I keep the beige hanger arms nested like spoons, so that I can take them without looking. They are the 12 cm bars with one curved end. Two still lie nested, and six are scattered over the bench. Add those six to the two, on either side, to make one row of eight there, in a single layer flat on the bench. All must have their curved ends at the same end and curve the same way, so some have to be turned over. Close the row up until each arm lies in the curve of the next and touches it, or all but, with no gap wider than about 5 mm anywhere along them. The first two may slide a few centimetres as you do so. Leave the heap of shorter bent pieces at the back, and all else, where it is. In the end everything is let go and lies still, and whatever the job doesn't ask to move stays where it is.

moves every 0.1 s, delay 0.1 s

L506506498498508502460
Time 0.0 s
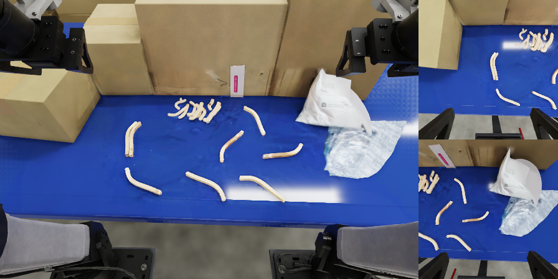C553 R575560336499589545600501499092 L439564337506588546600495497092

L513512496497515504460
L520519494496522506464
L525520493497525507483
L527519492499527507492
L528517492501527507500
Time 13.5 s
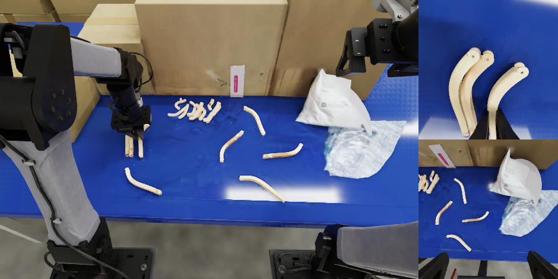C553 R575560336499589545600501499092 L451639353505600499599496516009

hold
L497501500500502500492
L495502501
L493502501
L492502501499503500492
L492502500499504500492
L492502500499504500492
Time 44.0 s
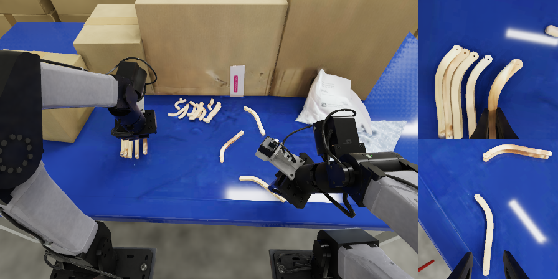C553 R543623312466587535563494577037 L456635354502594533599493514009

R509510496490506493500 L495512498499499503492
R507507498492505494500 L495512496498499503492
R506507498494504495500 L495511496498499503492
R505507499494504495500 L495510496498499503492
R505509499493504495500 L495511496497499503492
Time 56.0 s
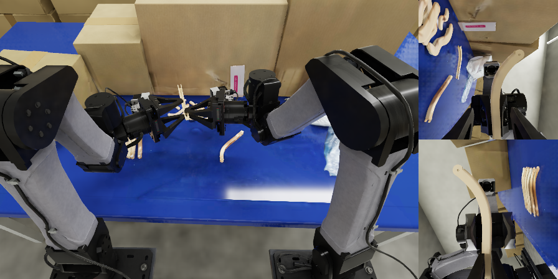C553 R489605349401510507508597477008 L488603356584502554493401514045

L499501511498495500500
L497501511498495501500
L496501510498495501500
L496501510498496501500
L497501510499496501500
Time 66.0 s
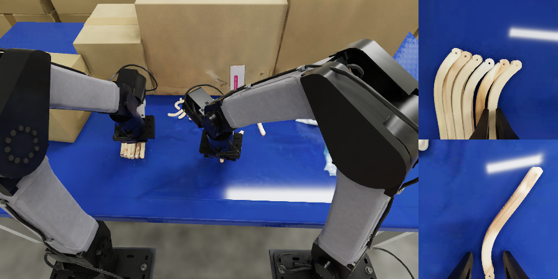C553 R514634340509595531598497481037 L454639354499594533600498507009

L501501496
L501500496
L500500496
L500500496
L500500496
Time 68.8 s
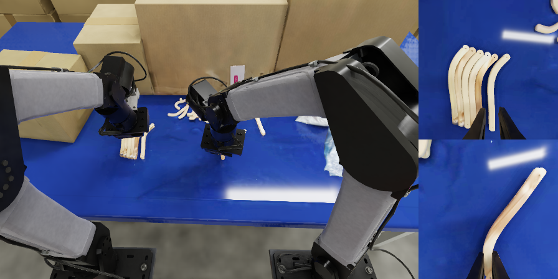C553 R516629341502597524597504475010 L456627349512592538599486503018

R490467497485509525491 L526479506520517484500
R488465496484509526491 L528476510523518483500
R488464495484509527491 L530473511525519483500
R487462494484508527491 L531472511526519483500
R487461493484508527491 L532470510526520483500
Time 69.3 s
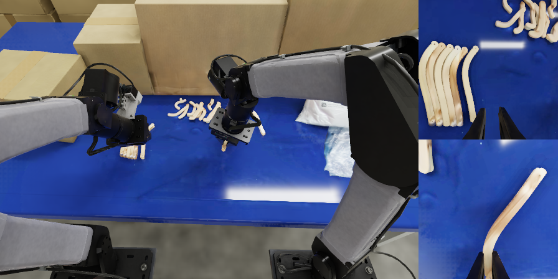C553 R517623342480598507589521460010 L465623345537579549593466483018

R487459494484508528491 L533469510527520483500
R487458494484509528491 L533467509528521484500
R488458494484509528491 L533466508528521484500
R488457494484509529491 L532465507529521484500
R488457494484508529491 L532464506530521484500
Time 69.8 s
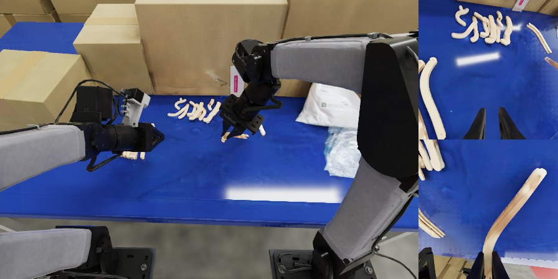C553 R517616342457590496577534446009 L475619342560561553580455461018

R488457494483508529491 L532464504530521485500
R487457494483508529491 L532462504531522485500
R487459494482509529491 L532463503531522486500
R487461494481509529491 L532466500530523486500
R487462495481509529491 L532467498529522487500
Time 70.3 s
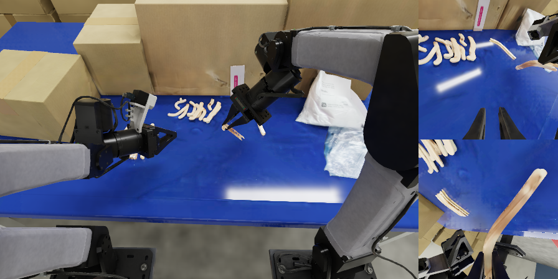C553 R516607341432572488557542430009 L486612340580534549559455433018

R487462497481509529491 L533466497529523487500
R488468497486506524491 L525469498525518490500
R487470497486506523491 L522471499524516491500
R487472497486506522491 L521473498523515491500
R488474497486506521491 L522477496522515492500
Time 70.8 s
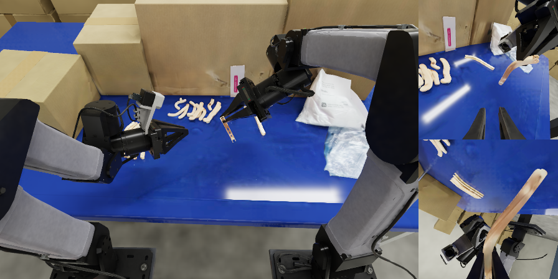C553 R513602340419557486543543421009 L493607339590517539543463418018

R491479497488505518491 L516480496518512494500
R491482498490505516491 L514479498518510495500
R490483500492504516491 L513482499516510495500
R490483500493504516491 L514486500515510495500
R489481501494504516491 L515485501515510495500
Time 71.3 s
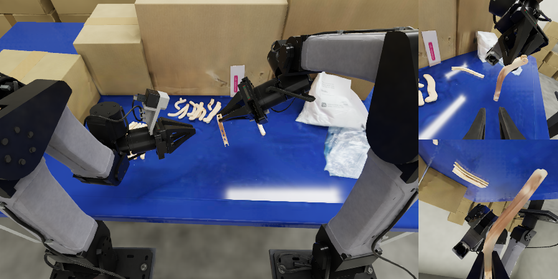C553 R511601338413546485535538414009 L497606337595508530531468410018

R489480500494504516491 L515482503517509495500
R490478500495503515491 L512482503516508496500
R492477500498502513491 L509485502513506497500
R494476501500501511491 L506486502511504498500
R495477499500500510491 L506489502509503499500
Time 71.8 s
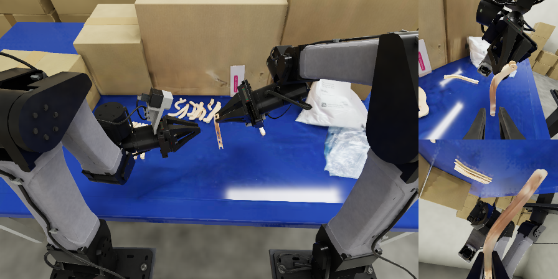C553 R509602338409540487528534410009 L500603336597502525525475406018

R495476499501500510491 L505491502508502499500
R495477498501500510491 L505491503508502499500
R496479498501500508491 L504493502507502499500
R497484498500499507491 L502496502505501499500
R498491499499499504491 L501498500
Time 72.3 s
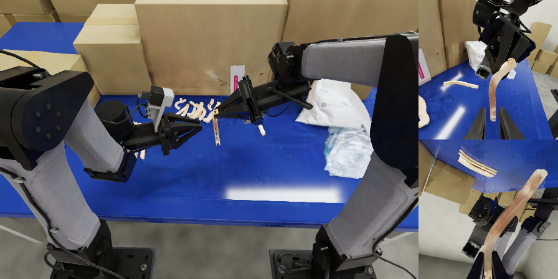C553 R508597338407534488526537411009 L501601337597500523522481404018

R499497500
hold
hold
hold
L507501501498499500528
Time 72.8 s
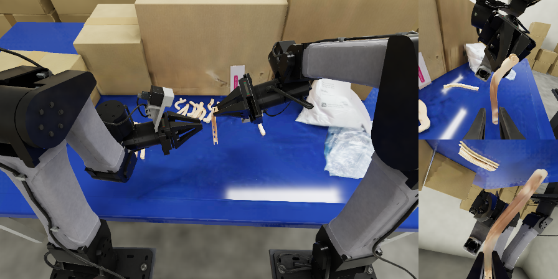C553 R508596338406532487525537410009 L501601337597499523522482404018

L512501501498499499528
R500503500 L512501503498498499514
R500503500 L509501508498496499500
R500503501 L506500511499495499500
R500503501 L507500511500495499500
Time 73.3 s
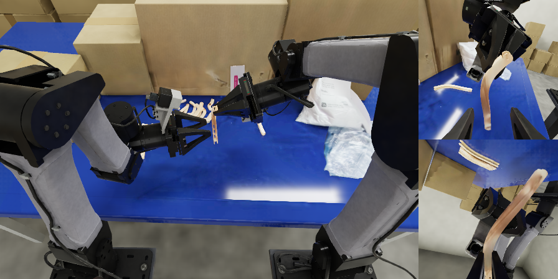C553 R508595338406532487525536410009 L506601335598499519518480404045

R500503501 L507500511500495499500
R500502500 L505500510500495500500
L504499510501495500500
L504499511500495500500
L503500510500495500500
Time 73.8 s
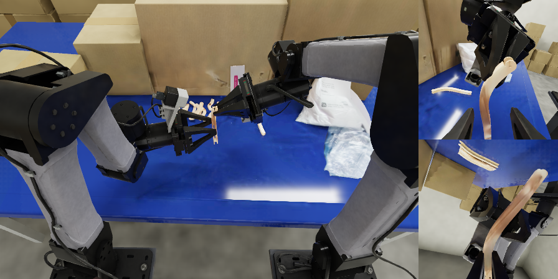C553 R508596338406532486525536410009 L509600336598498519518481403045

L501501509499495500500
L499503508499495500500
L499503508499495500500
L499503507499496500500
L498501507499496500500
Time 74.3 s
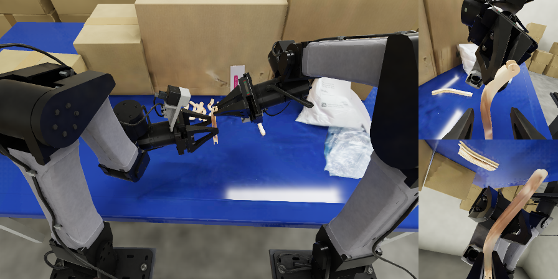C553 R508596338406532486525536410009 L510601337598499520519481404045

L498500506500497500500
L499500505
L499500503
L499501502
hold
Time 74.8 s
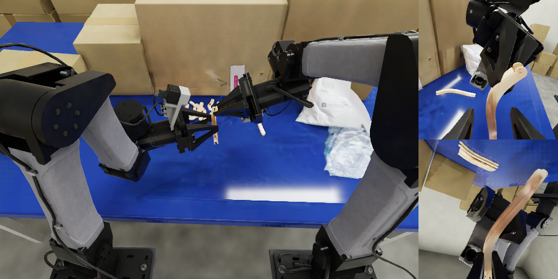C553 R508596338406532487525536410009 L510601338597498522522481404045

L499501500499500501460
L500501500499500501460
L500501499499500500477
L500501499499501500491
L500501499499500500491
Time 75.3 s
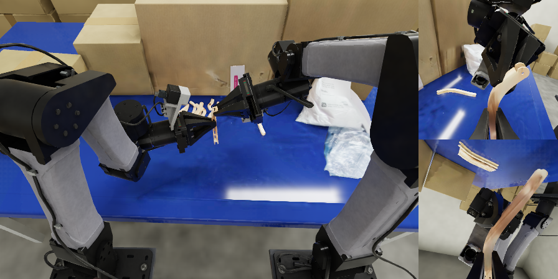C553 R508596338406532487525536410013 L510601338597498523522481404009

L500501499500501500491
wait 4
R500501500501500500529
R500500500501500500529
R500500500500500500521
hold
L500498499
L501498499
R505500500 L495498497
R511501502 L488498496
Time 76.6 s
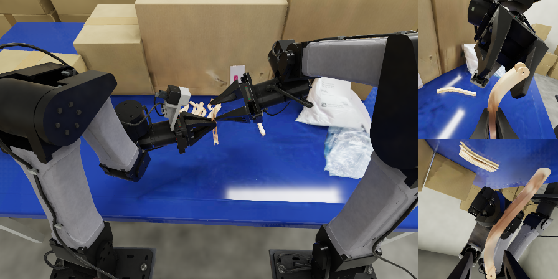C553 R508596338406533487525537411037 L510601338597499523522480405009

R515501503500500500500 L485498495498499501492
R517500504500499499500 L482499494496497502491
R516499505504497496500 L483500493491494505492
R514499504507495493500 L483502494487492507491
R515502504509492490500 L481508498483489510492
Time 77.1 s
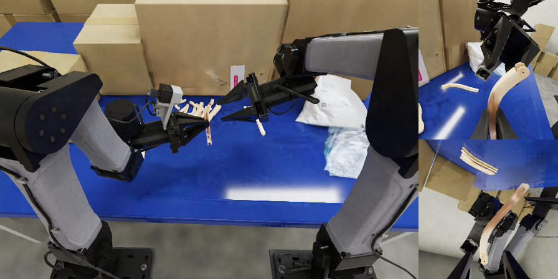C553 R512597340408536486529541413037 L505599338596502526526477406009

R517506504510491487500 L479518501479486512491
R519510506511490486500 L476527504475483514492
R520513505511490485500 L474531505473482515491
R521514505511489484500 L473531507473482516491
R521515506511489484500 L472527509475482516492
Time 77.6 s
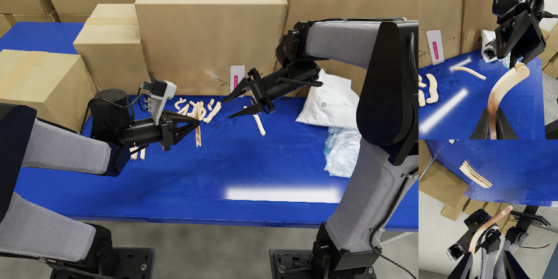C553 R517599344416552483546549426037 L498602340590521539544461419009

R522515507512489484500 L472525508476483517491
R523516508512489484500 L471524506477484517491
R523516509512489484500 L471523504478484517491
R523516510512490484500 L470521503478485518492
R523516510512490483500 L470520502479485518492
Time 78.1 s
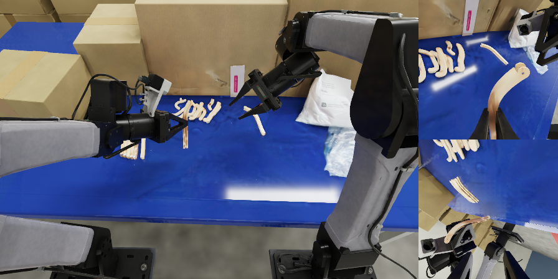C553 R523604349429569484564552443037 L489610346576547545565451442009

R524517511513489483500 L469518502479486518491
R523516514514489483500 L469520501479486519492
R523517516515489484500 L468523500477486519491
R522517518516488484500 L468524498477487519491
R522517520517488484500 L468523497477487519491
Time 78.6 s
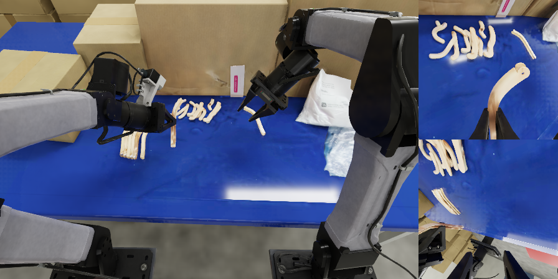C553 R530609353446584489580546461037 L479615351555572541583456466009

R522518520517488483500 L468522496477487519491
R522519519517488483500 L468521496476487520491
R521519517516488483500 L468521494476487520492
R520519516516488483500 L469521493476487520492
R520516517517488483500 L470521490476488520491
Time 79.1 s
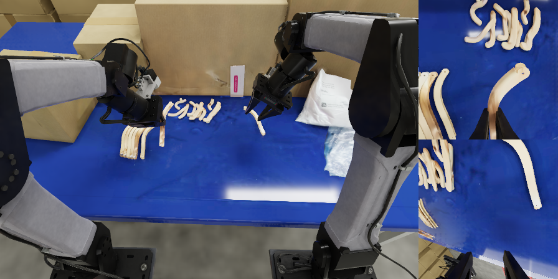C553 R536615358463593497591536480037 L470623355533590528594469488009

R520514518519488483500 L472521489476488520492
R520511519520488483500 L474521487475489521492
R519507520521488483500 L476520485475489521492
R518503522522488483500 L481521482478492519492
R517502524523488483500 L485521480481494516492
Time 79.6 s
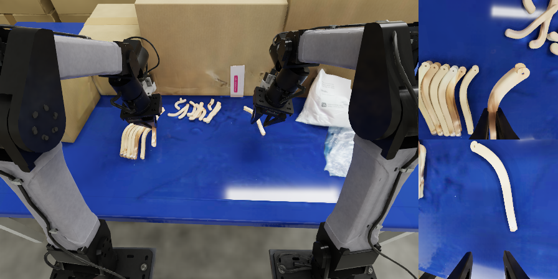C553 R541624360479598507598521498037 L463631357513599509599486504009

R516502523523488483500 L487520479486495512492
R515502523523488483500 L489517482490497508492
R512496521519491487500 L492511484492498506491
R509494522518493490500 L493510485493499505492
R508493521516495492500 L494511485493499505491
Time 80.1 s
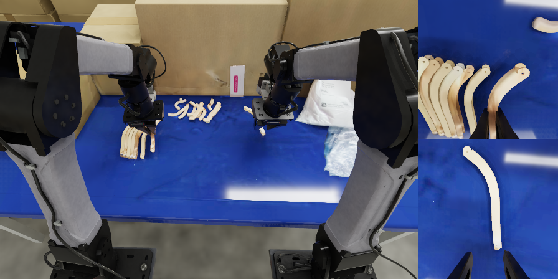C553 R544629362491598520599507513037 L461636355508600504599492508009

R507495517515496492500 L494511485494500504492
R505493516513497493500 L494510486494500504492
R504492516511498495500 L494510486495500504492
R504491516510499496500 L495511486495500504492
R505493514509500497500 L495512486495500504492
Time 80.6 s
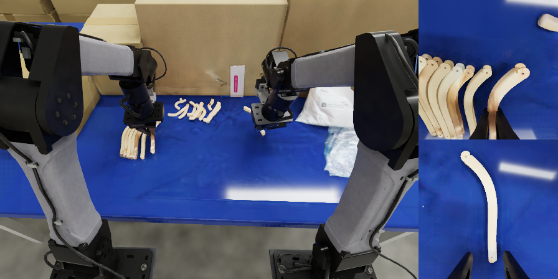C553 R544631363494596526598502517037 L461637355508600503599492508009

R505495511507500497500 L495511487495500504492
R504494510506500497500 L495510487495500504492
R504492511506500498500 L495509487495500504492
R504492510506501498500 L495508487495500504492
R504493509506501498500 L494509487495500504491
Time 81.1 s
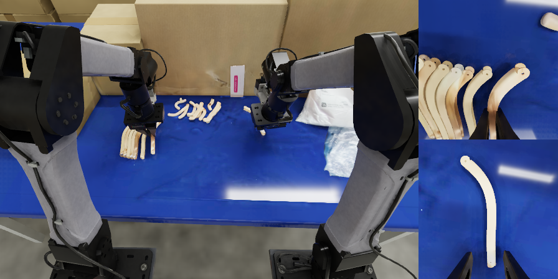C553 R544631364494596527598501518037 L461638355507600503599492508009

R504493509505501498500 L495507488496500503492
R504492509505501498500 L497504491497500502492
R504492509505501498500 L498501495
R503492507504500498500 L499499498
R502493506503500499500 L500499498
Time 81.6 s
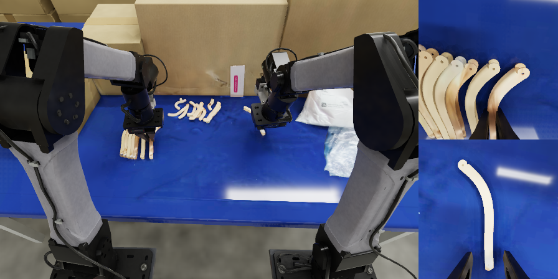C553 R545631365495595530599499517037 L460640352505600500600495508009

R501494504 L500499498
R500495503 L500499498
R500497502 L500499498
R500497502 L500499498
R500498502 L500499498
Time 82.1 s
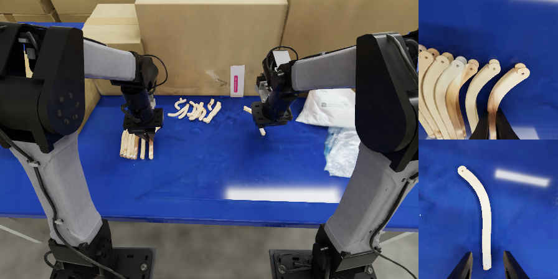C553 R545630365496595531598499517037 L460640352505600500600495509009

R500498502
R499498502
R499498501
hold
hold
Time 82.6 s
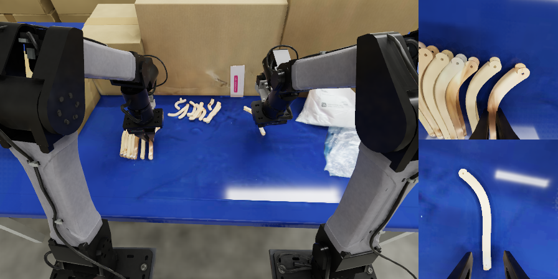C553 R545629366496595531598498517037 L460640351505600499600496509009

hold
R499504501 L497499499500503500492
R498507502 L493499498500505501492
R498511502 L490499498500505501492
R499514502 L489499499500504501492
R499515500 L490499499
R499517498 L487498500
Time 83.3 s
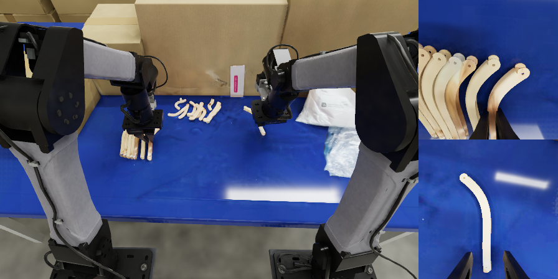C553 R545629367495594534598498517037 L459640351504600498600496505009

R500520496 L486498501
R500521494496500499500 L487498501
R500521493496500499500 L491499500
R500522492495500499500 L495499500
R500522491495500499500 L497500500
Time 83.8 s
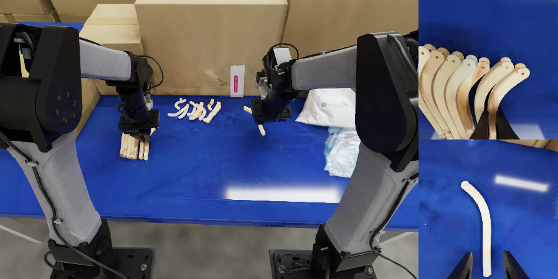C553 R544628369495593536598499517037 L457640351504600498600496505009

R501522491495500499500 L498501500
R501522490495500499500 L497501500
R501520490495500499500 L497501500
R500514493496500499500 L497501500
R499505498 L497501500
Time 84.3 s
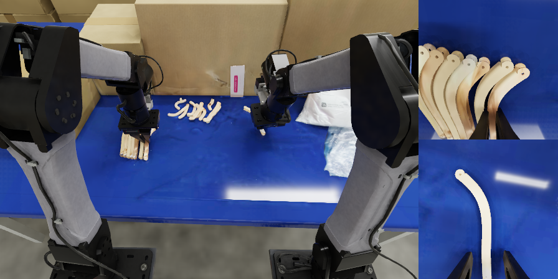C553 R545634366496595532598498517037 L457640351504600498600496505009

L497501500
L498500501
L498500501
L498500501
hold
